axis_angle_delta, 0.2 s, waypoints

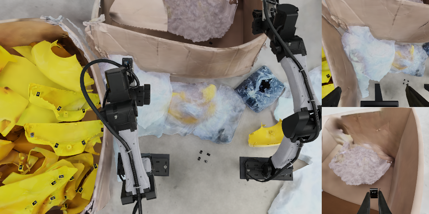R 594 -149 549, 79 23 -57, 28 -96 0, 10. L 268 305 617, 48 -1 -88, 0 -100 1, 92. Camera 58 195 1504, 17 1 -99, 3 -100 0

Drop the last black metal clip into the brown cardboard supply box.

right position: 0.4 0.4 0.3; rotation: 0.35 -0.51 -0.79 1.0; gripper: 0.6
left position: 0.0 0.0 0.0; rotation: 0.04 -0.96 0.29 0.1
